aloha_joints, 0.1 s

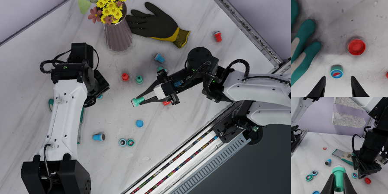R joints 21 79 19 49 -56 -20, 236 -61 174, 22 97 -11, 96 -20 19, 17. L joints -35 135 111 -65 0 -36, 374 39 36, 3 -2 -100, 2 -100 2, 44. Camera 151 -5 773, 14 -11 -98, -61 -79 0
[-0.612, 2.354, 1.936, -1.138, -0.004, -0.634, 0.45, 0.367, 1.373, 0.333, 0.848, -0.980, -0.346, 0.17]

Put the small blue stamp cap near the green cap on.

[-0.613, 2.399, 1.928, -1.135, -0.002, -0.635, 0.46, 0.359, 1.477, 0.434, 0.844, -1.127, -0.164, 0.03]
